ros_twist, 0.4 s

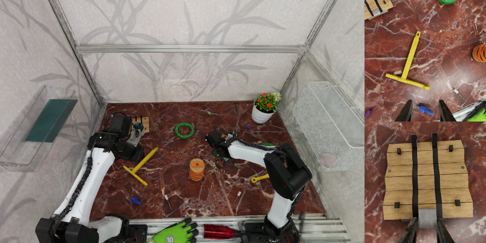R 354 -167 33, 46 -28 -84, -53 -85 -1, 23. L 258 236 200, 34 -22 -92, -33 -94 10, 33. Camera -124 66 885, 63 -1 -78, -1 -100 1

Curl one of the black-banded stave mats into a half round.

right_twist: {linear: {x: -0.030, y: 0.031, z: 0.070}, angular: {x: 0.24, y: 0.05, z: 0.37}}
right_gripper: {position: 0.000}
left_twist: {linear: {x: 0.043, y: -0.078, z: 0.047}, angular: {x: -0.28, y: 0.26, z: 0.07}}
left_gripper: {position: 0.034}
